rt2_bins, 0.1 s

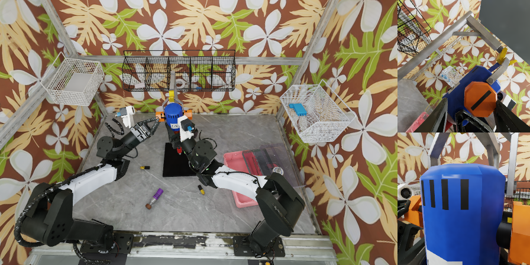R 355 34 352, 80 54 28, 56 -83 -1, 62. L 343 95 374, 49 -77 40, -69 -6 72, 56. Camera -127 -66 871, 64 1 -77, 2 -100 0

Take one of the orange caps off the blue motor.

0 128 128 128 128 128 128 119 126 127 130 128 127 126 101
